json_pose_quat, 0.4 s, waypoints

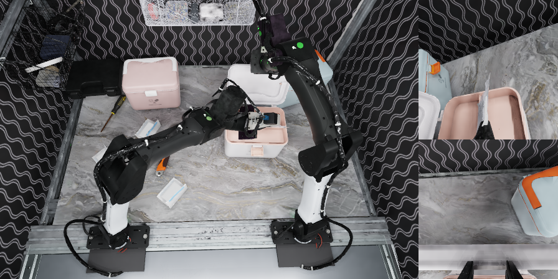R 481 -177 296, 63 -3 -77, -5 -100 -1, 31. L 299 -186 216, 11 -89 -44, -92 7 -39, 1. Camera -99 17 897, 46 -2 -89, -3 -100 1
{"right": {"position": [0.481, -0.177, 0.296], "rotation": [0.004, 0.941, -0.025, 0.337], "gripper": 0.031}, "left": {"position": [0.299, -0.186, 0.216], "rotation": [0.255, 0.497, -0.686, 0.466], "gripper": 0.001}}

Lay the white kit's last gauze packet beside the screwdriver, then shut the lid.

{"right": {"position": [0.482, -0.179, 0.297], "rotation": [0.006, 0.940, -0.025, 0.339], "gripper": 0.027}, "left": {"position": [0.317, -0.068, 0.256], "rotation": [0.256, 0.547, -0.681, 0.415], "gripper": 0.000}}
